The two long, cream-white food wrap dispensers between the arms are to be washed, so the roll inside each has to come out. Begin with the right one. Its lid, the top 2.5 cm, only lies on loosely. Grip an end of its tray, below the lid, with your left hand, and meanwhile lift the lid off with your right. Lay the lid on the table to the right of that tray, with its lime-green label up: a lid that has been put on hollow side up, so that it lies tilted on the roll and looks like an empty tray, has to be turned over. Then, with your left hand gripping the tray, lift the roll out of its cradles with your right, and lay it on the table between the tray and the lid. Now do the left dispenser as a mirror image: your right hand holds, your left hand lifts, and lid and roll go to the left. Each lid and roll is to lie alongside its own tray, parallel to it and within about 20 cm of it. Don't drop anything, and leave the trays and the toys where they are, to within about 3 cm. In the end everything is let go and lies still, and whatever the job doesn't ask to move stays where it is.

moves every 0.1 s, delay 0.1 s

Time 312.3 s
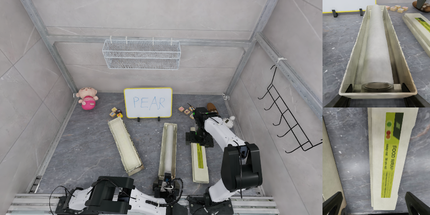C550 R551696345499600501600501492092 L512712310509541591599500490080

R452494508506502504500 L499502500
R465495509505503504500 L499502500
R464497511505504504460 L499502500
R460498512505504505460 L499502500
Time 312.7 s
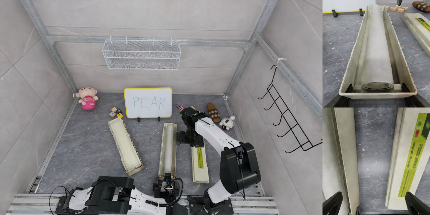C550 R539695345497600504600503493084 L512712310509541591599500490080

R454499512506503505475 L499502500
R461501511505502504500 L499502500
R468501511504503504500 L499502500
R471500512504503503500 L499502499
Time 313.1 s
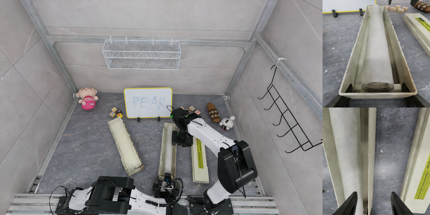C550 R529694345494600508600506493050 L512712310509541591599500490080

R471500511504502503500 L499502499
R473500510504501503500 L499502500
R478500509503502503500 L499502500
R481500510503502502500 L499502500
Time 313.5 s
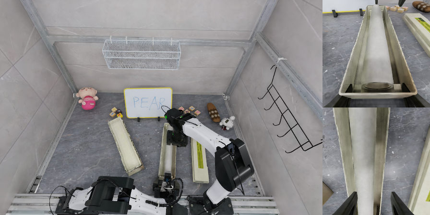C550 R522694346492599510599508492050 L512712310509541591599500490080

R481501510503501502500 L499502500
R482501509503500502500 L499502500
R482501509503500502500 L499502500
R483500509503500502500 L499502499
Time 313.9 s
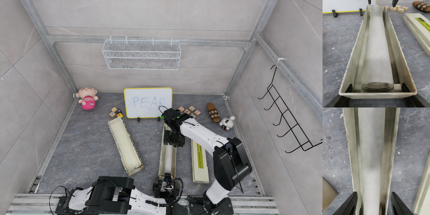C550 R519695346491599511599510491050 L512712310509541591599500490080

R485500509 L499502499
R488500509 L499502500
R491501508 L499502500
R491501508 L499502500
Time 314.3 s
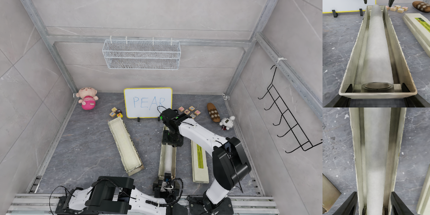C550 R517694347491599511599511491050 L512712310509541591599500490080

R491501508 L499502500
R492501508 L499502500
R493501506 L499502499
R496500504 L499502499
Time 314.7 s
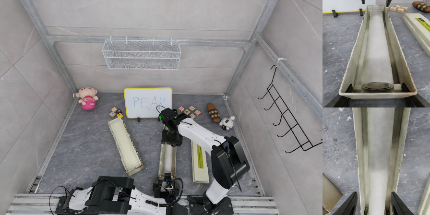C550 R515695348490599512599511491050 L512712310509541591599500490080

R498499503 L499502500
L499502500
L499502500
L499502500
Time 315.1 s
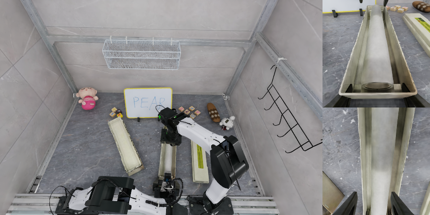C550 R514694349489599513599512492050 L512712310509541591599500490080

L499502500
L499502499
R504511499497501497500 L499502499
R507521498494501495500 L499502500
R506519498494501496500 L499502500
R505512499496501498500 L499502500
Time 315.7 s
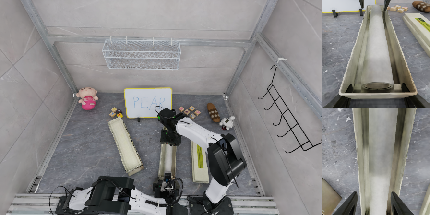C550 R515699348493599509599508491050 L512712310509541591599500490080

R504503499 L499502500
R503500499 L499502500
R503500499 L499502500
R503500499 L499502499
R503509498497501498500 L499502499
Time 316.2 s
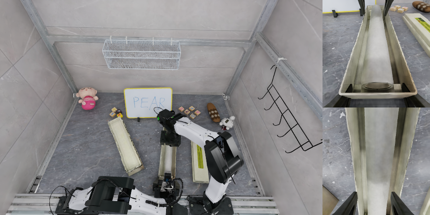C550 R515700349494599508599507491050 L512712310509541591599500490080

R502518498494500496500 L499502500
R502527497492500495500 L499502500
R501531498491500494500 L499502500
R500519499494500496500 L499502499
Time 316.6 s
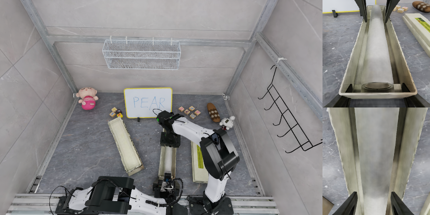C550 R516707348499600501599502490050 L512712310509541591599500490080

R499507501 L499502500
R498499502 L499502500
R499498502 L499502500
L499502499
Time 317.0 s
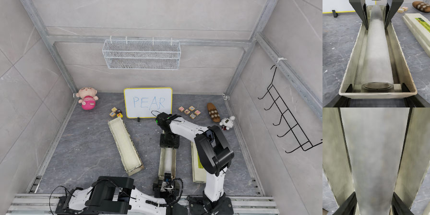C550 R516709348500600499599500490050 L512712310509541591599500490080

L499502500
R500499500500500500476 L499502500
R500500499500500500476 L499502500
R499500500500500500485 L499502499
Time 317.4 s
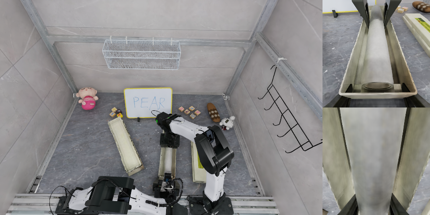C550 R516709348500600499599499490042 L512712311509541591599500490080

R499500499499500501485 L499502499
R499500499500500501485 L499502500
R503487493497500499490 L499502500
R507473488495500497490 L499502500
R507474488495500497490 L499502500
R506465491497499498490 L499502500
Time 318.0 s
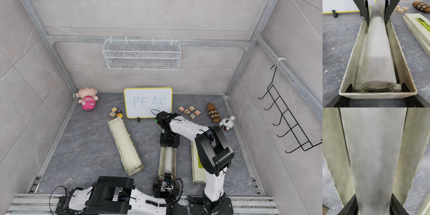C550 R517705347502600497599498490042 L512712311509541591599500490080

R504458493499498500490 L499502500
R503458496 L499502499
R516461500503499503490 L499502499
R531469502503500503490 L499502500
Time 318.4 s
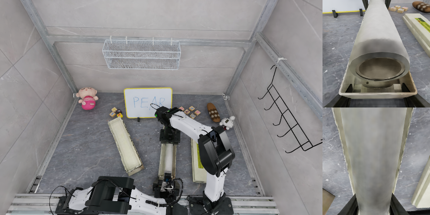C550 R517697348502600496599498490042 L512712311509541591599500490080

R530478500 L499502500
R534486496
R537494491500497500490
R537497490499496500490
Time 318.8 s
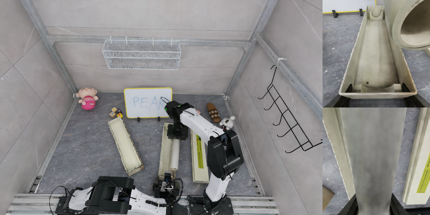C550 R526692350500600499599500487042 L512712311509541591599500490080

R536506493500497500490
R530516496501496501490
R520517495501495501490
R509523499503495501490
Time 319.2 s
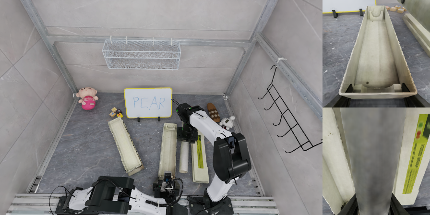C550 R538696348501600496599499486042 L512712311509541591599500490080

R501523503505496502490 L499502500
R499526503505497501490
R498518503504497501490
R498516504503498501490
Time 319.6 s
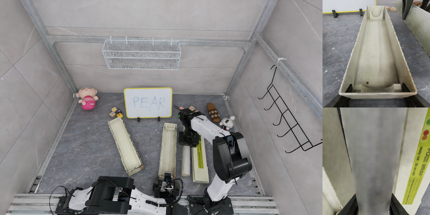C550 R540703347500600497599499487042 L512712311509541591599500490080

R498517503502498501490
R499519500 L499502500
R500518498
R500515499
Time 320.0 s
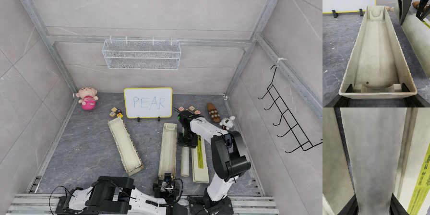C550 R540708348500600498599500487042 L512712311509541591599500490080

R500513499 L499502499
R500513498 L499502499
R500513497
R500512497 L499501500
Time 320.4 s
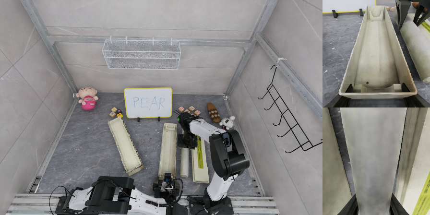C550 R540712348500600499599500487042 L512712311509541591599500490080

R500509497
R500506497 L499502500
R500504497
R501504496
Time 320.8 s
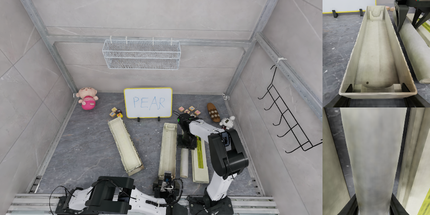C550 R540713349499600500599501488042 L512712311509541591599500490080

R501503496
R500502497
hold
hold
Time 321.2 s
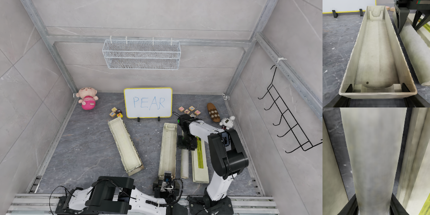C550 R540714348500600499599500489042 L512712311509541591599500490080

hold
R500500500500500500514 L499501500499500500515
R500500500500500500511 L499501500499500500515
R500500500500500500508 L499500500500500500511
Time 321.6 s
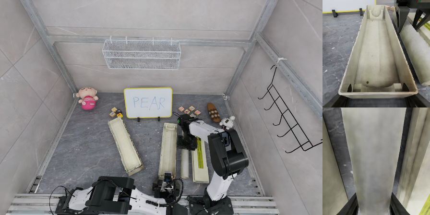C550 R540714348500600499599500489053 L512714310508542590599503489093

L502494500501500497500
L503491501501500496500
L503491501501500496500
R502487494497500499500 L500488488500503497500
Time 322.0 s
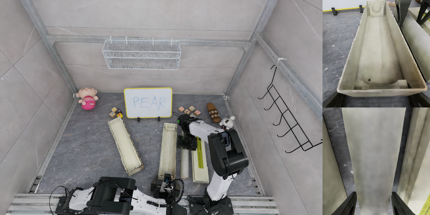C550 R540714348500600499599500489052 L511715310508542590599503489093

R504474487494500498500 L497485475499507499500
R504459488495500498500 L497469471496507497500
R502447493 L500454470493506494500
R500443496501500500500 L502434483489500490500
